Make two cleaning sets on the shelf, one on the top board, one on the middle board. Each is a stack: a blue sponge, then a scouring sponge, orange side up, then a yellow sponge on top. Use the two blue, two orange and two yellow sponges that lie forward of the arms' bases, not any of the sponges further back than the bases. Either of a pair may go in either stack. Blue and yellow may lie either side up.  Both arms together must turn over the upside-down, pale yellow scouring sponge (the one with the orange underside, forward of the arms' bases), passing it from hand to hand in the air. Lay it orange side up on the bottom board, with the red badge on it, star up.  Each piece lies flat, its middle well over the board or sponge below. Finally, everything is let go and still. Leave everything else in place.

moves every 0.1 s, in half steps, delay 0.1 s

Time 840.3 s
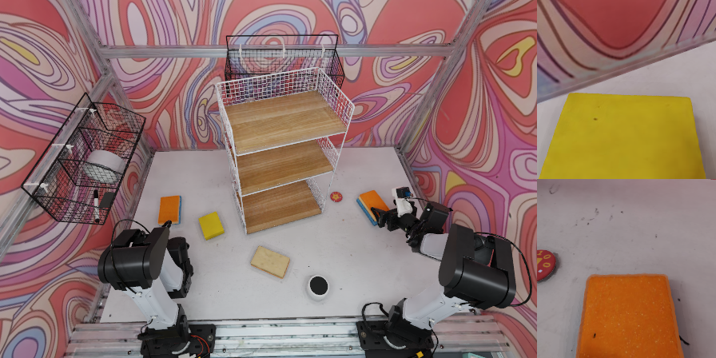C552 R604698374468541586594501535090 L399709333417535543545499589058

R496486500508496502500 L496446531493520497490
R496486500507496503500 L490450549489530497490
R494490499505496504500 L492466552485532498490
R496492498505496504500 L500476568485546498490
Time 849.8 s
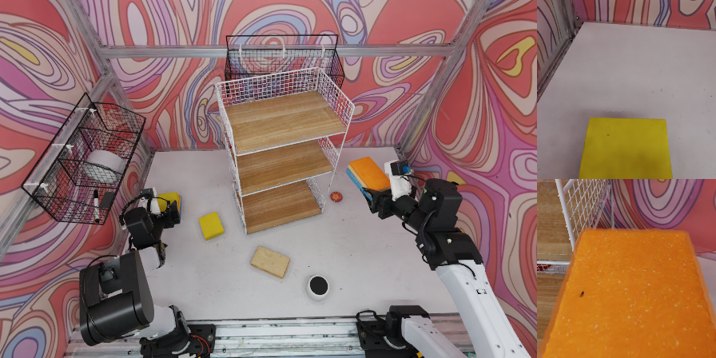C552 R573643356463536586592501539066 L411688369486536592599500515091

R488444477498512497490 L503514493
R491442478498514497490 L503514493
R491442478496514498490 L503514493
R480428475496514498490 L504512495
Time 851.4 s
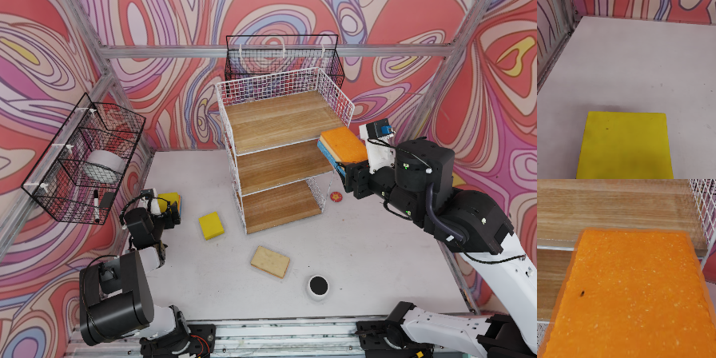C552 R547607346463537585592502539067 L411689369486537592599499515091

R470464516501514497490 L501504497
R474474523502516496490 L502504499
R470476531501516494490 L502504499
R452468537502514496490 L501504497
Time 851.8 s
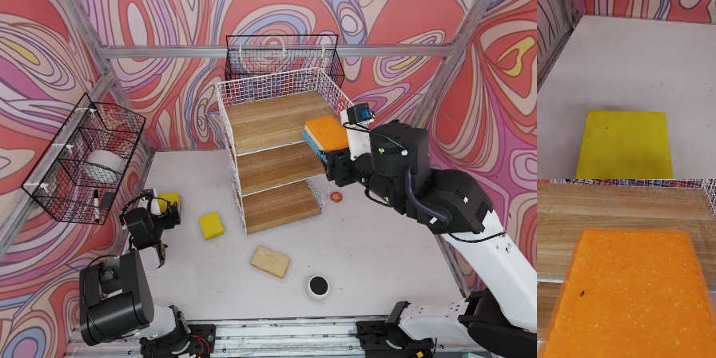C552 R536601350465538586593501538067 L411689369486538592599499515091

R463478532502512496490 L502504499
R468492536501512494490 L502504499
R470492542502512496490 L502504499
R457482555503510498490 L502504499
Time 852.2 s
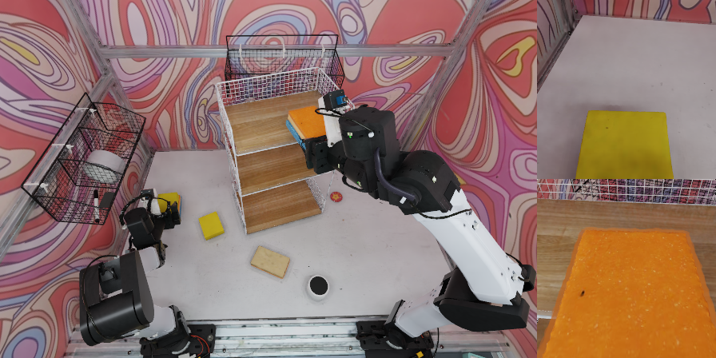C552 R528599355466538586593501537067 L411689369486538592599499515091

R466490544503510498490 L502504499
R472504550501510494490 L502504499
R477512554501510494490 L501504497
R475504562503508498490 L501504497
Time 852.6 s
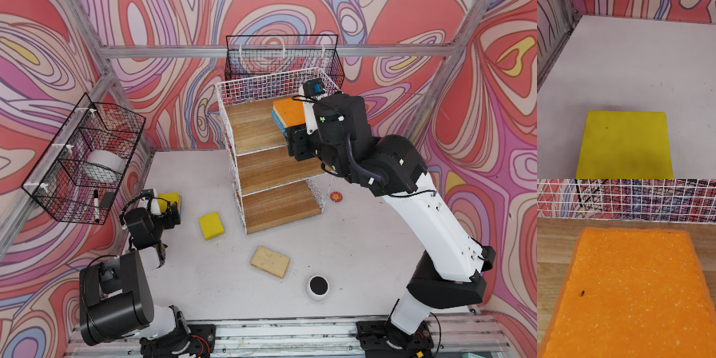C552 R519598363466538586593501536067 L411689369486538592599499515091

R481510557502508496490
R488520545501506494490
R494522532501504494490
R500518526
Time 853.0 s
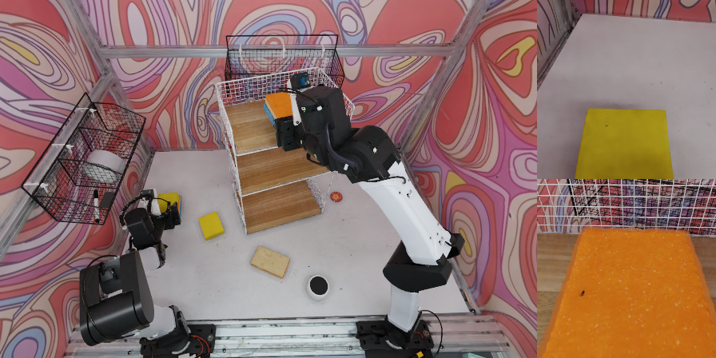C552 R514602371468539587594501534067 L412689368486538592599499515091

R499512524
R501500521507502500490
R502488515509502504490
R506482510510502505490
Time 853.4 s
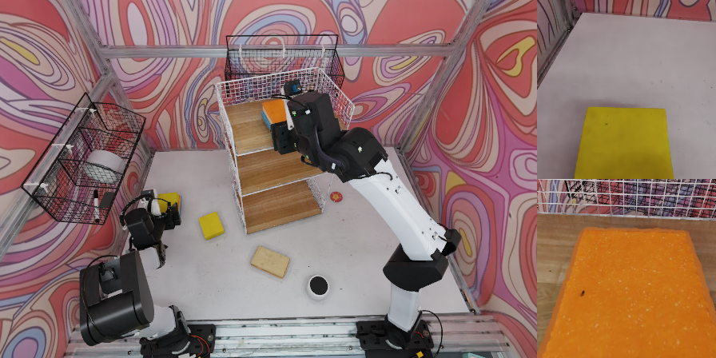C552 R513608375469542586594499534067 L412690368486538591599499515091

R510484508509504504490
R514486503509504504490
R514486500508504502490
R516484499507504500490
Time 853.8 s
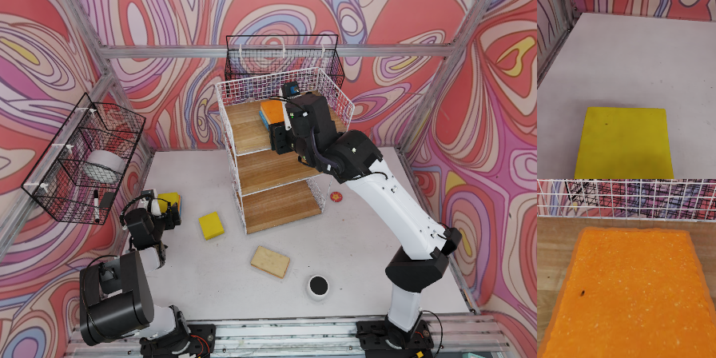C552 R512609376469540586594501534067 L412690368486538591599499515091

R516482499506502499490
R518482498506504499490
R518482498504504500490
R517482497504504500490
R517482497504504500490
R517482497506504499490
R517482497506504499490
R518482498504504500490
R517482497504504500490
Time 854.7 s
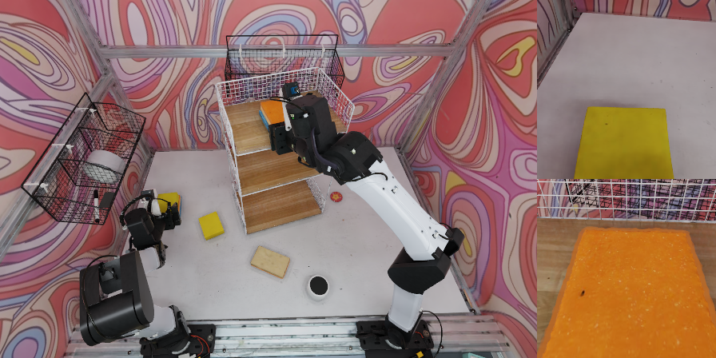C552 R511609376468539586594501534067 L412690368486538591599499515091

R517482497504504500490
R517482497504504500490
R517482497506504499490
R517482497506504499490
R517482497504504500490
R517482497504504500490
R517482497504504500490
R517482497504504500490
R517482497504504500490
R517484497504504500490
R515484498
R513488499
R507494500
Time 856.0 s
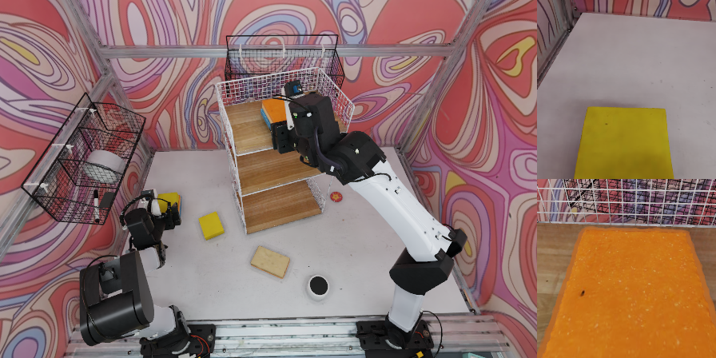C552 R513607376468538587594501534067 L412690368486538591599499515091

R506498501
R506496501
R506496501
R506502501
R506506501
R504506500
R504498502
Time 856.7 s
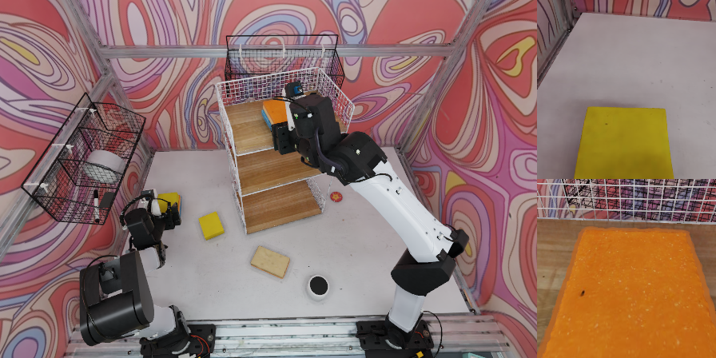C552 R513609376469539587594500534067 L412690368486538591599499515091

R502494503504502502525
R502494503504502502525
R502494503503502501517
R500496504
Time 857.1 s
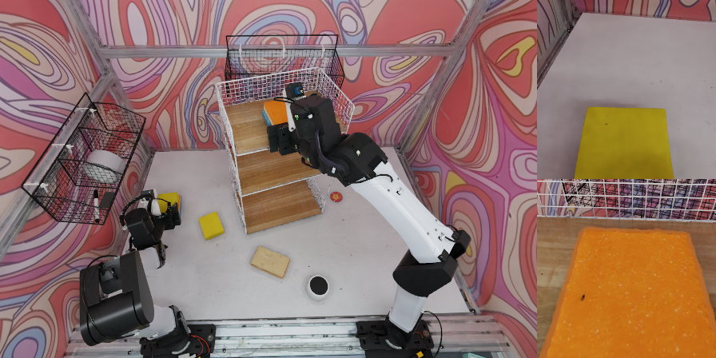C552 R514609376469539587594500534090 L412690368486538591599499515091

R500496504
R500496504
R505488492
R509482480
R516470454
R524460433
R530456415504498502500
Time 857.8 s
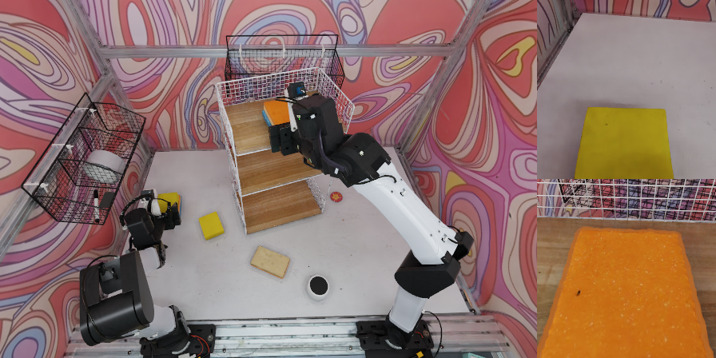C552 R515607373470539587594499533090 L412690368486538592599499515091

R535460412501496502500
R535476424500498500500
R538476425499488498500
R539480422497480495500
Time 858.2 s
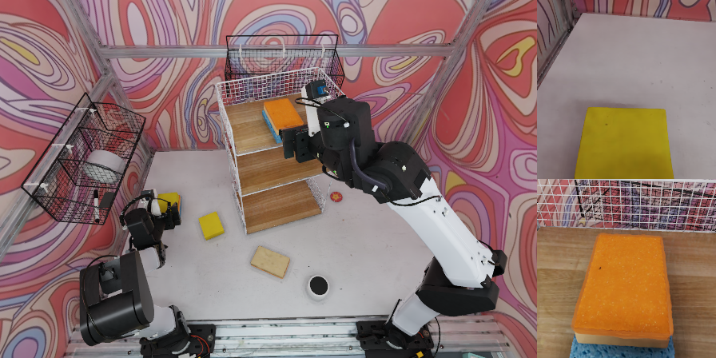C552 R521596359465533588593501536090 L412690368486538592599499515091

R527492434496476493500
R509502447493474493500
R494518464492476491500
R482532478491478489500
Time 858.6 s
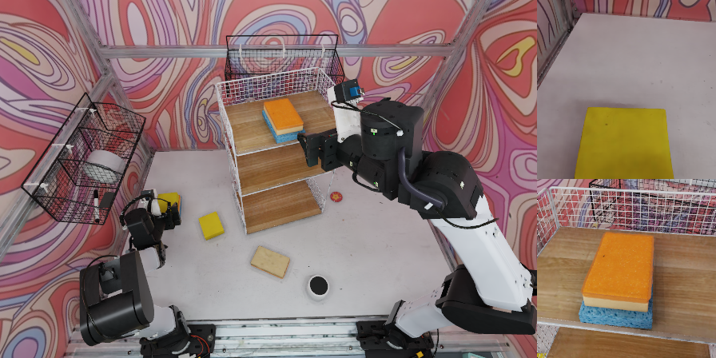C552 R529589348457531585589502545090 L412690368486538592599499515091

R477534486491482489500
R483532484492484491500
R488526484491486494500
R491524482492486495500
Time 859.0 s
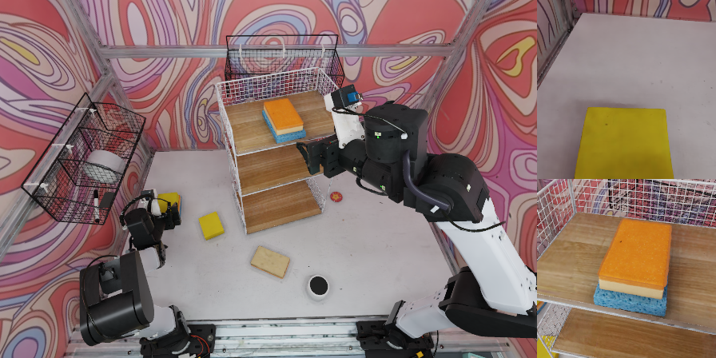C552 R528592346453534581587500550090 L412690368486538592599499515091

R492522486494488494500
R489522490494490494500
R486522497494492494500
R486522500494494494500
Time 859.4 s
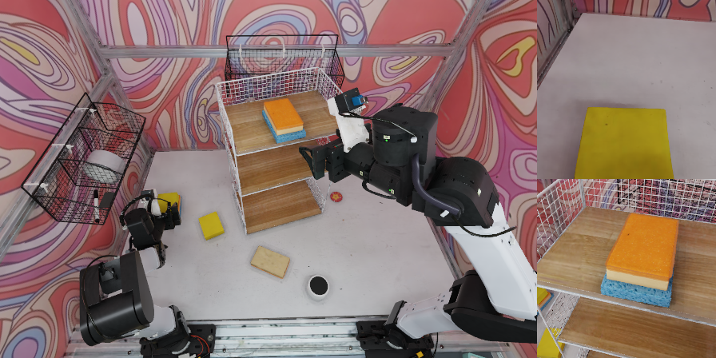C552 R529592344450534579585501553090 L412690368486538592599499515091

R487522501494496494500
R487522501495496496500
R487522501495496496500
R487520501495496496500
R485514502496496498500
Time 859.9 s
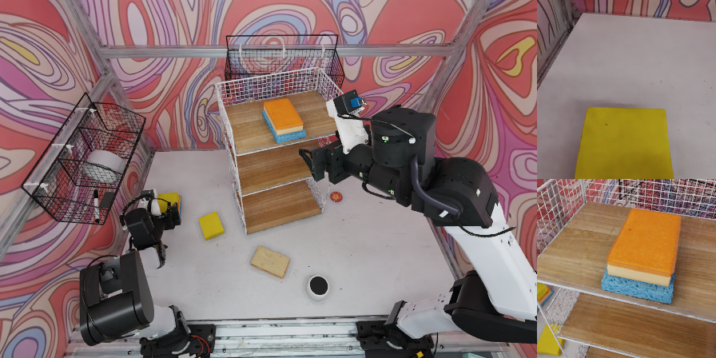C552 R529593344450535579584500554090 L412690368486538592599499515091

R487514501496496498500
R487514501496496498500
R487514501496496498500
R487514501496496498500
R487514501496496498500
R488514503
R488512503
R490512504
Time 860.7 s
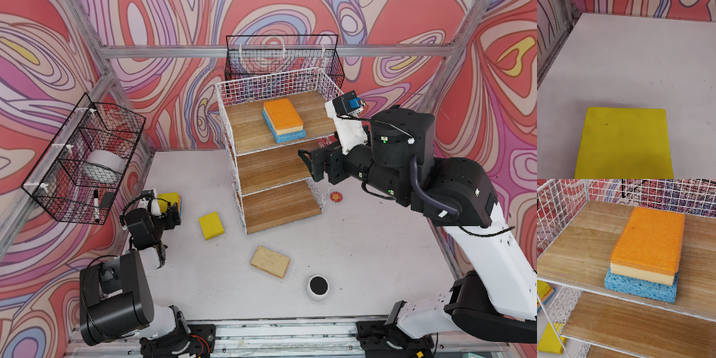C552 R528593344449536578584501555090 L412690368486538592599499515091

R492510505
R492510505
R492510505
R492510505
R492510505
R493510504
R493508504
R495508503
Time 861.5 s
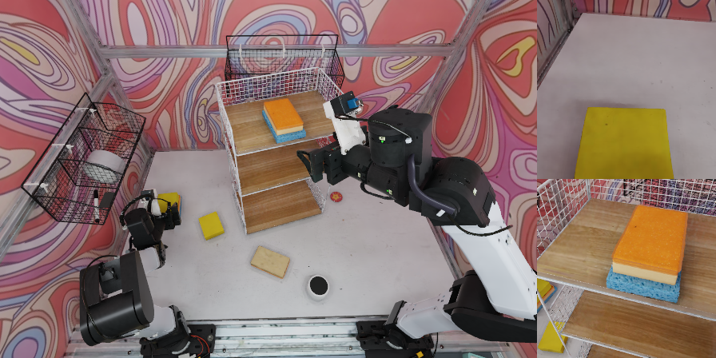C552 R527594344449536578583500555090 L412690368486538592599499515091

R497504502
R497504502
R498504501
R498504501 L499518503500502500500
R498504501 L499536506
R498504501 L499564506
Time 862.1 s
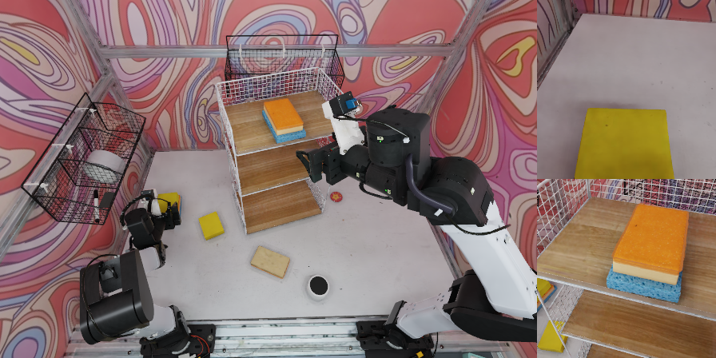C552 R527594344449537578583500555090 L412691369486538592599499515091

R498504501 L499576503503504501500
L498546504507504503500
L495536508510504505500
L494528513516502507500
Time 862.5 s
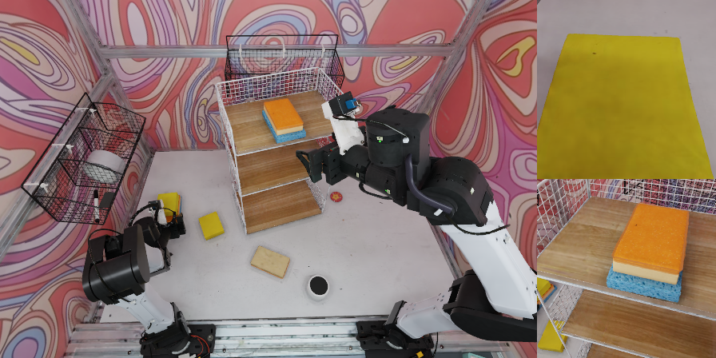C552 R527594344449537577583500555090 L412706368488544589599497514091

L495528510513502506500
L496528505509502504500
L495510508511502507500
L496518505507500503500
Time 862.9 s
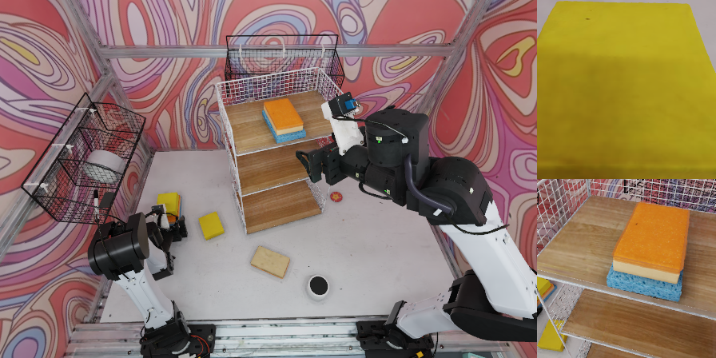C552 R527594344449537577583500555090 L412712369488540591599498514091

L497524502
L499522498
L500524496493500497500
L500526496491500496500
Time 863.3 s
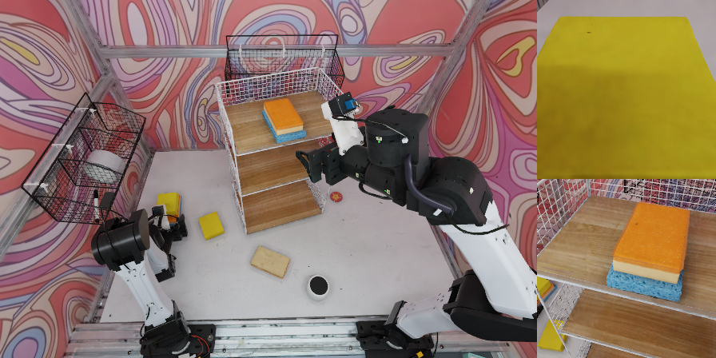C552 R527594344449537577583500555090 L411712370488534593599500513091

L501528494491500496500
L501528494491500496465
L500528493491500496465
L500528493489500497482
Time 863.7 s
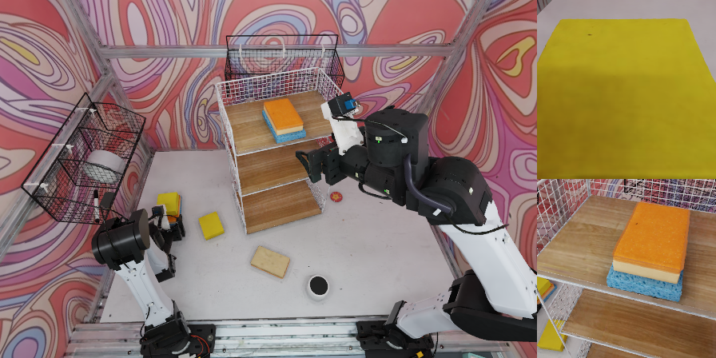C552 R527595344449537577583500555090 L411712370487533594599500513070

L500528493488500496492
L500528493488500496492
L500528493488500496492
L500514493488500496490
L502500492488500496490
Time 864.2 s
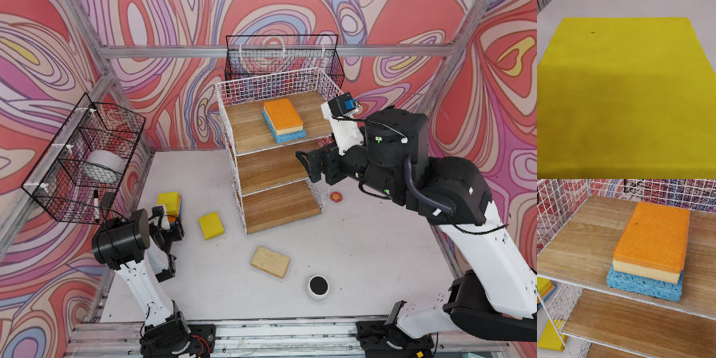C552 R527595344449537577583500555090 L411712370488533594599500513065

L511470491489500497490
L519442488492500498490
L544418480
L569412474494498499490
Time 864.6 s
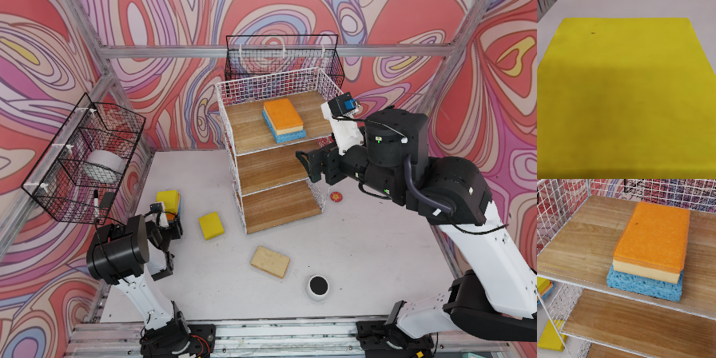C552 R527595344449537577583500555090 L413705369488535593599500513065

L581440464491496496490
L572468457487492494490
L559492451482488494490
L532510461483486496490
